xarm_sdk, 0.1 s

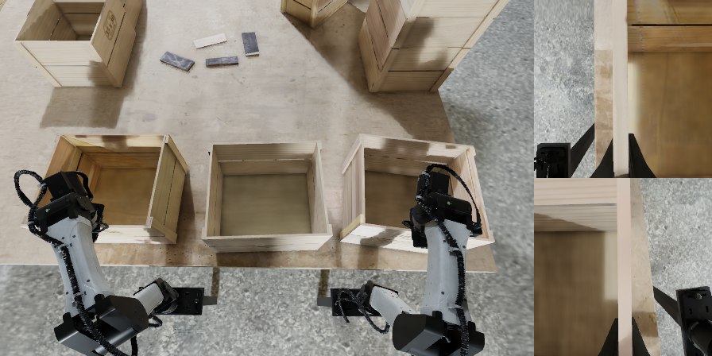R 172 -439 198, -5 -44 -89, -99 12 0, 7. L 183 504 200, 1 46 -89, 100 -1 1, 8. Camera 3 2 952, 41 0 -91, 1 -100 0
right.set_servo_cartesian([171.7, -439.3, 197.9, -179.7, -26.6, -97.2])
right.set_gripper_position(67)
left.set_servo_cartesian([183.3, 504.4, 200.0, 179.3, -27.4, 89.7])
left.set_gripper_position(68)

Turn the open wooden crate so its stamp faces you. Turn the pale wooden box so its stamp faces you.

right.set_servo_cartesian([156.6, -415.3, 187.8, -184.2, -18.7, -96.0])
right.set_gripper_position(255)
left.set_servo_cartesian([164.2, 482.8, 190.3, 184.0, -21.1, 87.3])
left.set_gripper_position(257)
